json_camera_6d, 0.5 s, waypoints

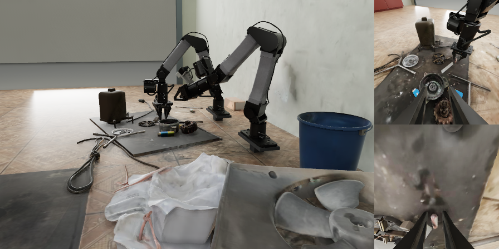R -135 -39 1610, -1 96 29, 90 -12 41, 29. L -37 -128 1338, -72 29 64, 60 -21 77, 42. Camera 410, 0 -96 -27
{"right": {"position": [-0.135, -0.039, 1.610], "rotation": [-0.428, -0.262, 0.865, 0.904, -0.117, 0.411], "gripper": 0.029}, "left": {"position": [-0.037, -0.128, 1.338], "rotation": [-0.355, -0.934, 0.020, 0.601, -0.212, 0.771], "gripper": 0.042}}

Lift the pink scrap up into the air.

{"right": {"position": [-0.133, -0.049, 1.606], "rotation": [-0.437, -0.258, 0.861, 0.899, -0.128, 0.418], "gripper": 0.000}, "left": {"position": [-0.038, -0.128, 1.338], "rotation": [-0.357, -0.934, 0.020, 0.600, -0.212, 0.771], "gripper": 0.042}}
